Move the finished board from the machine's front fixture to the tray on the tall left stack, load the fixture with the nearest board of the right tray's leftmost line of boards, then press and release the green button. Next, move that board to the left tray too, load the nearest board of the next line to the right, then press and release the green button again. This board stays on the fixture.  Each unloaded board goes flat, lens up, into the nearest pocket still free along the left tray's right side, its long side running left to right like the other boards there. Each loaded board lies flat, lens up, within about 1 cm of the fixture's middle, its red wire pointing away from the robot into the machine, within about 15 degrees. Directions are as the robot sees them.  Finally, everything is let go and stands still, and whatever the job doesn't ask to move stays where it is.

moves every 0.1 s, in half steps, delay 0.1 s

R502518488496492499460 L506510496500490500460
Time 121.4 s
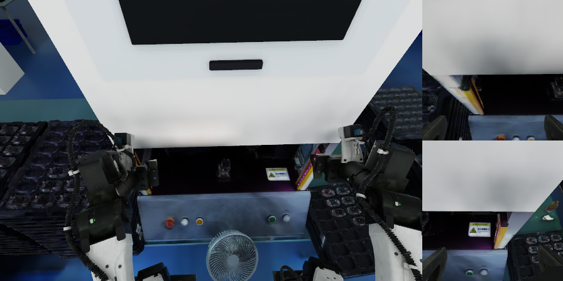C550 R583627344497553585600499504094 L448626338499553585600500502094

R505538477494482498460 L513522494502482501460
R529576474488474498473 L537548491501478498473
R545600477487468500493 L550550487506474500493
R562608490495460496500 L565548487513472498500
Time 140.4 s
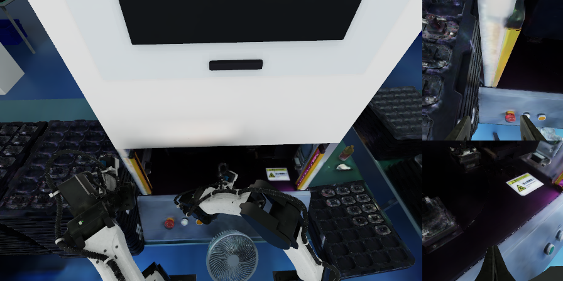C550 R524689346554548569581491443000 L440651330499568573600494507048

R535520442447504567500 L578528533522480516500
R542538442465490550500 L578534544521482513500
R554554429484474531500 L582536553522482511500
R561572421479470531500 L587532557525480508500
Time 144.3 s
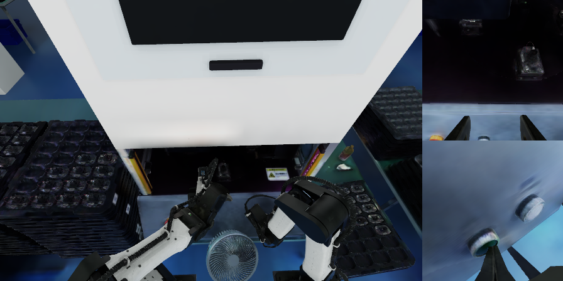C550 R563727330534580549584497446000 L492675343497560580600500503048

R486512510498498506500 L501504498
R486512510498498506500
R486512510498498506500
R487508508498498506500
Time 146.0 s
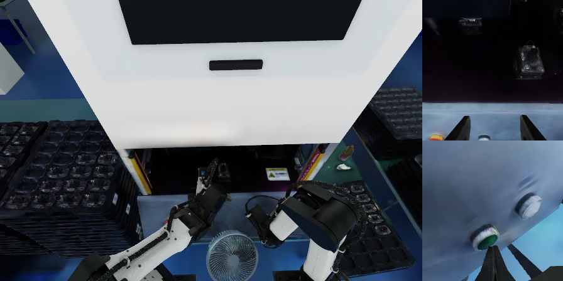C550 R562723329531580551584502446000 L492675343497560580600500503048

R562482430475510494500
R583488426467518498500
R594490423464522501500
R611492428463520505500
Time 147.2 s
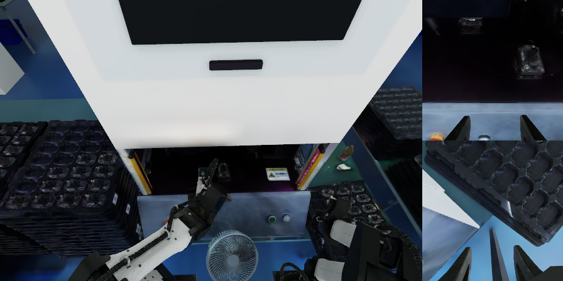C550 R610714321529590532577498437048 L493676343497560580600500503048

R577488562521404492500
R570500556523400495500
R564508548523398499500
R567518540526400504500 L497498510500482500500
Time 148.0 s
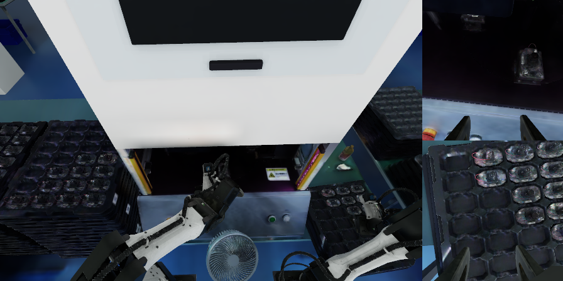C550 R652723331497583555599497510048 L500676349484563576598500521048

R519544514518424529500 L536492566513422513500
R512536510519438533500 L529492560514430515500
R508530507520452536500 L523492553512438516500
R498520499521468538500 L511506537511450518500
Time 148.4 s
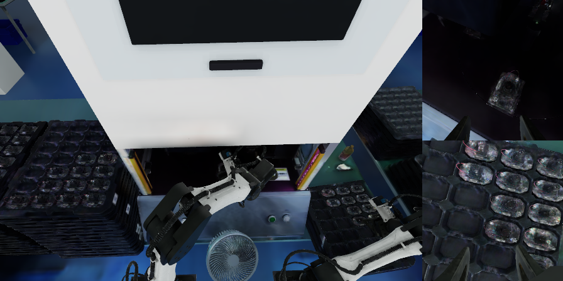C550 R669732335479580556591495541048 L514677364461561569585496552048

R489510494523482539500 L507520525508458521500
R473504498519490540500 L490526512505468525500
R466502502518494537500 L482524509503474524500
R456504511514494534500 L467516506501480523500
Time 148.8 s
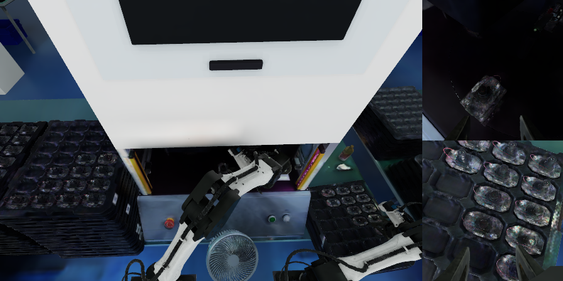C550 R677736334472575560588494548048 L520682370448558563574495567048

R453508514513494531500 L463508511500484521500
R453508514510494528500 L463506509500488521500
R454506513508496528500 L466506508498492520500
R454504513507496525500 L465506505498492520500
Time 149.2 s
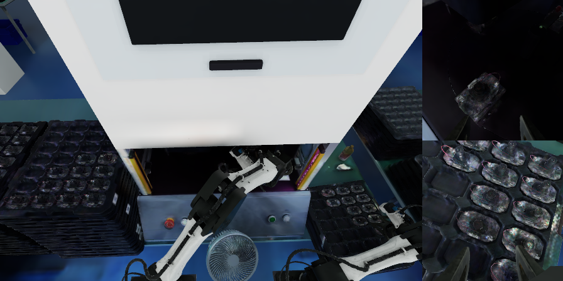C550 R678739335470573561586494550048 L522685371445558560571494570048

R454502513507498525500 L463504505498494520500
R453498510507498525500 L463502505498494520500
R451496509506500527500 L461500504496496520500
R453494510506500527500 L463498505496496520500
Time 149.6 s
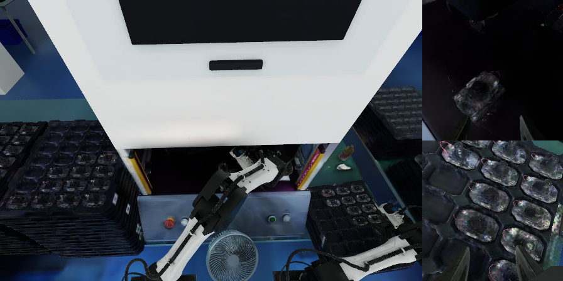C550 R678740335470573561585492551048 L522685371445558560570494571048

R453494510506500527500 L463498503496496520500
R453494508506500527500 L463498503496496520500
R455496504504502527500 L464498501496496520500
R463494503502500521500 L468500502496498518500
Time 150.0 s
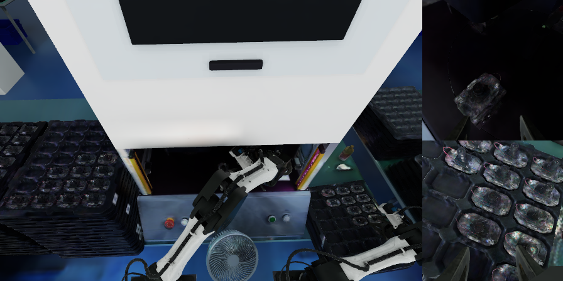C550 R676740335466570563586496551048 L520686372442557559570497571048

R474492502500500515500 L479496502500498513500
R483494501499500510500 L490496499500500506500
R489498501 L497498497
R496500501
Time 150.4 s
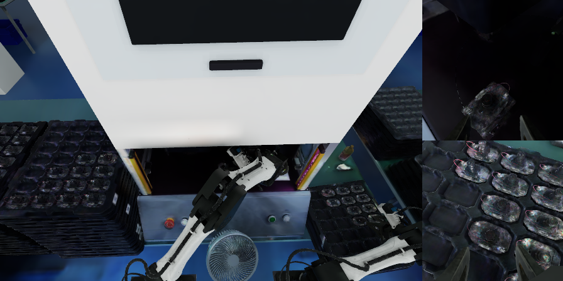C550 R673739335462567564586501551048 L517685372439554558569501572048

hold
hold
hold
hold
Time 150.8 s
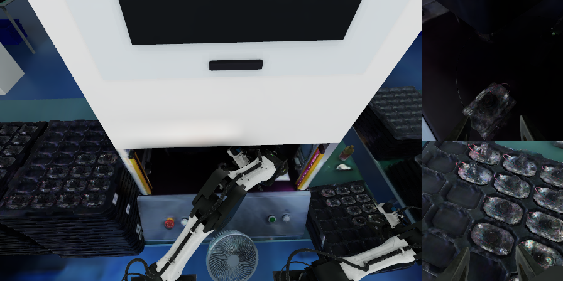C550 R673739336461567564586502551048 L517685372439554558569501572048

R492514506498494499500 L490506499496492499500
R479526512497486503500 L480512498492482498500
R473542519497482503500 L466520508493472496500
R469552519497480503500 L457528518494466494500
R477546514497486501500 L458530514494472494500
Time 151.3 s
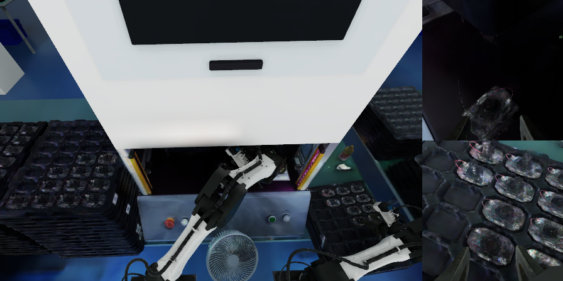C550 R670745340456566561583502556048 L514687374434554552562501578048

R489536507497492497500 L467530511496480492500
R500516500497496495500 L484520499496488492500
R508506496498498493500 L499512496496494492500
R508504496498498493500 L502512494496496492500
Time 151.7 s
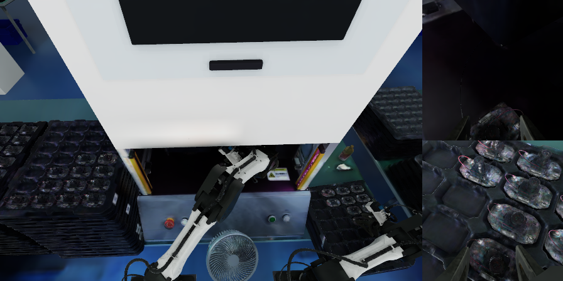C550 R668749341454565560581503559048 L509689376430554547556501583048

R508504496498498493500 L502512494496496494500
R508504496498498493500 L502512494496496494500
R508504496498498493500 L502512494496496494500
R508504496498498493500 L502510494496496494500
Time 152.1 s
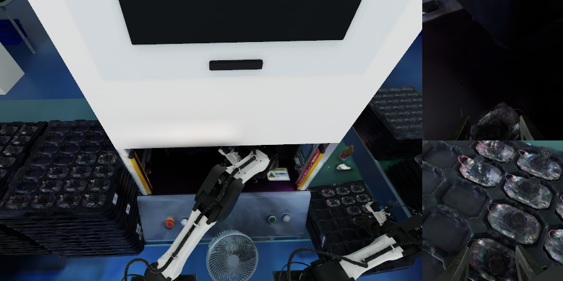C550 R668749341454566560581503559048 L509690376430554546556501583048

R508504496498498493500 L503506497497498497500
R508502496
R509498499
R506494500
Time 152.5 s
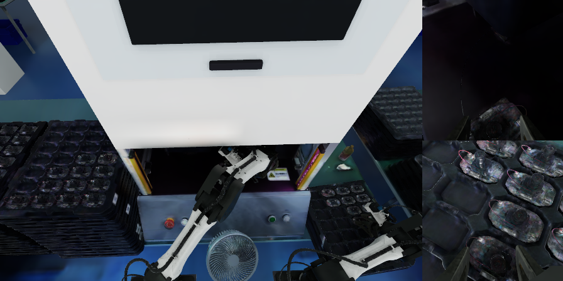C550 R668750340455567559580502560048 L510690376431556545555501584048

R506494500
R506492502
R508490502
R508490502
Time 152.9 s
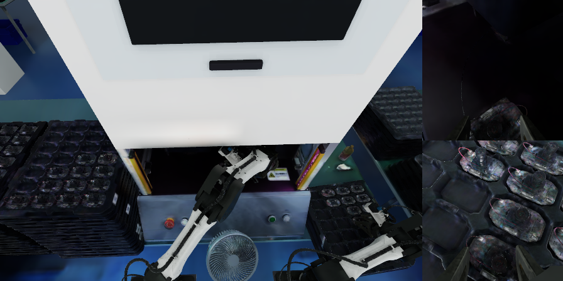C550 R668750340455567558580502560048 L509691376431556545555501584048

R508490502
R506490502
R506490502
R506490502
R506490502
R515472505503500497500
R523456507504500495500
R513476504503500499500
R494500498498500506500
R483514495497500510500
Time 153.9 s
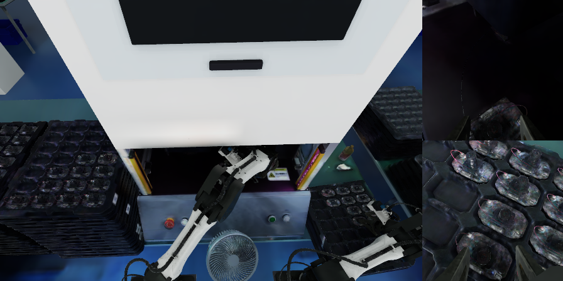C550 R672747342458569560580496560048 L509691376431556545555501584048

R477522493496500511500
R477522493496500511500
R477520493496500511500
R475522492496500513500
R475522492496500513500
R475524492496500513500
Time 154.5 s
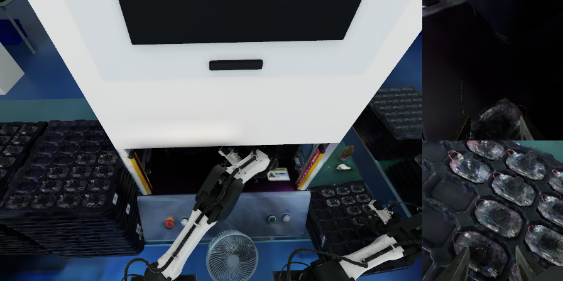C550 R673746342459569560580496560048 L509691376431556545555501584048

R471528491496500513500
R475526492496500511500
R487512496
R496502499
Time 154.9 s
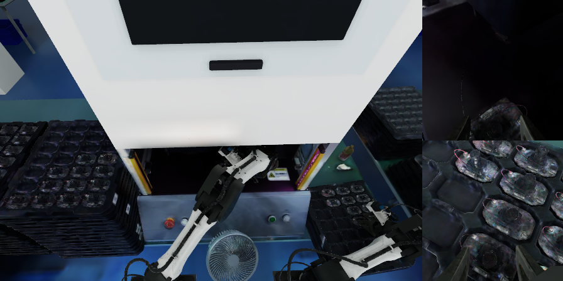C550 R669749341455567558580502560048 L509691376431556545555501584048

hold
hold
R502498501501500498460 L499498502500500500460
R502498501501500498460 L499498502500500500460
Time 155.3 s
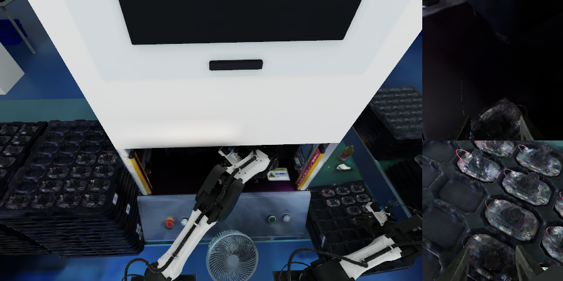C550 R669749341454567558580502560028 L510690376431556545555501584027

R502498501501500498480 L500500500500500500481
hold
hold
hold
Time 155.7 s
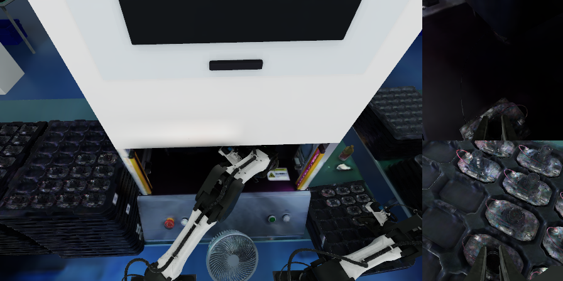C550 R669749341454567559580502560014 L510690376431556545555501584013

R504498501501500498504 L498502499500500500504
R506498500
R523472507503500490500 L503470497506502502500
R538446512505500485500 L508438494513504504500
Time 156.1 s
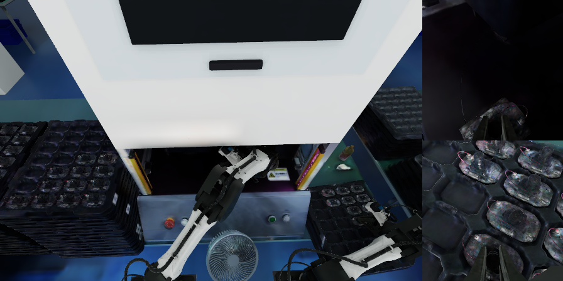C550 R669749341454566559580503560014 L510690376431556545555501584013

R539432515505502483500 L508438482517508505500
R543418516505504483500 L505442470522512505500
R539412517505508483500 L498444449518518504500
R535414515505510483500 L489440442515520500500
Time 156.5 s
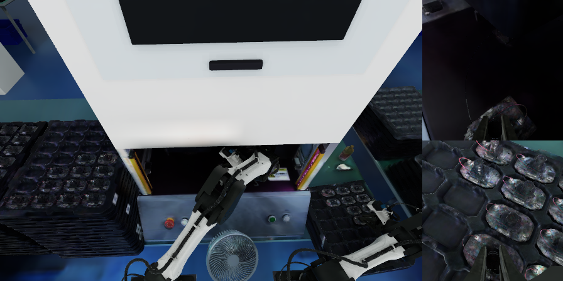C550 R670743341456567559580500560014 L509689370430552550559502581013

R517416514504514487500 L466440428507520492500
R510412514505516485500 L458444421504518480500
R489400515507520485500 L433438409498518474500
R477388518507524483500 L421436405493518468500
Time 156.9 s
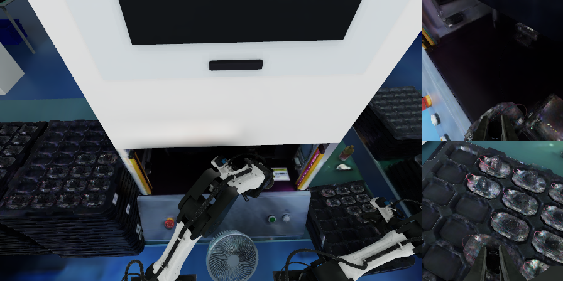C550 R665733339459568560584502555014 L497683355432552552564507577013

R455380521509528484500 L410432406490520472500
R446378525509530484500 L408430414490522474500
R433380520509536484500 L401426430491526482500
R426384516507542485500 L394424439493530489500
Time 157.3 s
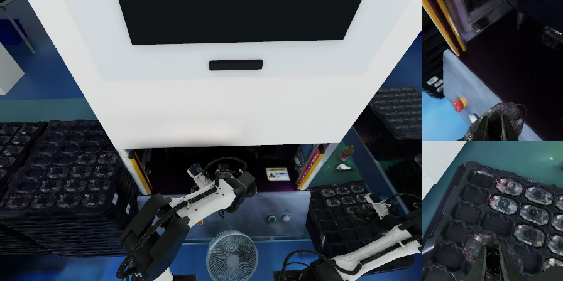C550 R647717337467570563590503544014 L478670339442561554571505571013

R419384510506550487500 L395416454496532494500
R420386508506556487500 L398412463497534497500
R421392504506562489500 L404398478501530496500
R420398502505566491500 L408390485502530494500
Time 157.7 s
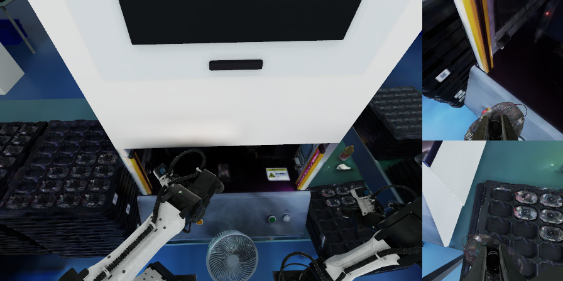C550 R623702334482573566597503523014 L457655330447563557575504566013

R419414497503566497500 L414386500504530495500
R417428490503568503500 L417374516511534493500
R418440493508564502500 L418386541514540496500
R416446494510562501500 L416398565517548499500
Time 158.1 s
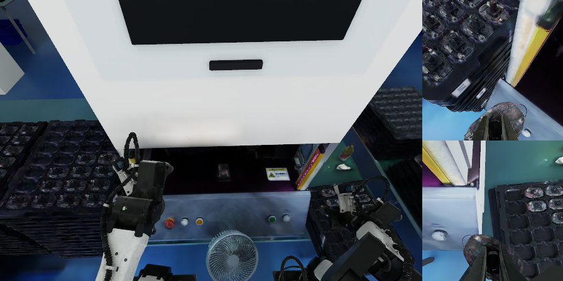C550 R603691331500573569600500500014 L435642325448568551573505568013

R419450503512554502500 L412404591522562505500
R431452507515550500500 L405402614529574509500
R441450519512550502500 L412412638530592512500
R447446529511550504500 L423412654534604513500
